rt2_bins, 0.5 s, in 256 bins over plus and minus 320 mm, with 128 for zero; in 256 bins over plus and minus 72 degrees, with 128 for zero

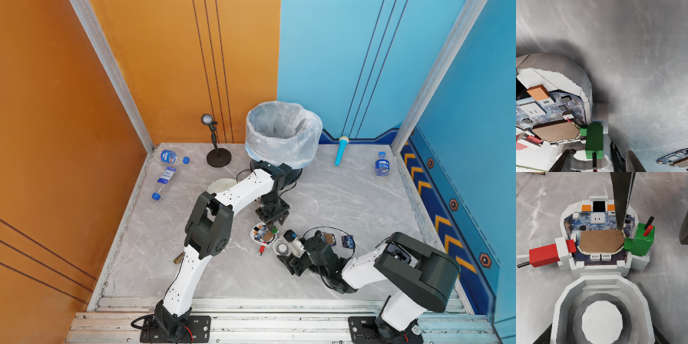R 235 -32 13, 53 62 -57, 76 -65 0, 62. L 310 2 54, -22 -15 -96, 56 -83 0, 40. Camera -123 51 882, 63 1 -77, 1 -100 -1

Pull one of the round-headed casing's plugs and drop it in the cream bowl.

0 128 128 128 128 128 128 198 125 128 140 127 130 128 255
